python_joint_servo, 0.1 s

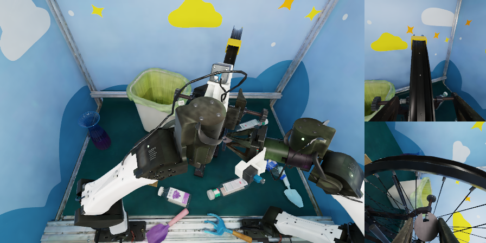R joints 46 56 87 -48 -17 -86, 168 -75 439, 45 85 -29, 28 17 95, 32. L joints -76 97 138 -40 -51 -4, 223 -34 582, 91 -42 0, -42 -90 8, 68. Camera -101 86 870, 61 -4 -79, -3 -100 3
right.servo_j([0.798, 0.975, 1.523, -0.833, -0.294, -1.505])
right.gripper.move(0.032)
left.servo_j([-1.332, 1.690, 2.408, -0.694, -0.888, -0.074])
left.gripper.move(0.068)

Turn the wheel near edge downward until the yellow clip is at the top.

right.gripper.move(0.027)
left.servo_j([-1.331, 1.681, 2.389, -0.675, -0.912, -0.082])
left.gripper.move(0.069)
